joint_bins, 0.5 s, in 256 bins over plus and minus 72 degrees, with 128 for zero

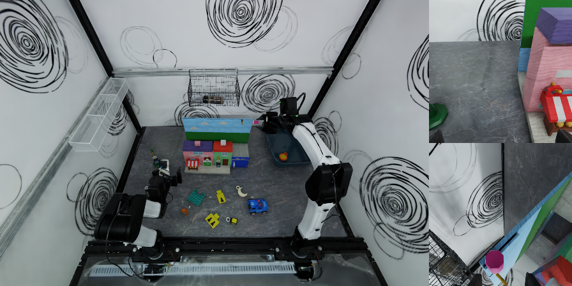R joints 6 109 107 -41 -25 96, 508 -173 277, 61 49 -62, -72 2 -69, 35. L joints -3 85 9 62 1 0, 350 278 110, 97 -8 -24, -8 -100 1, 89. Camera -128 55 890, 64 0 -77, -1 -100 0

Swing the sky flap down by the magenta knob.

129 131 127 131 128 128 98 128 128 128 128 128 128 255
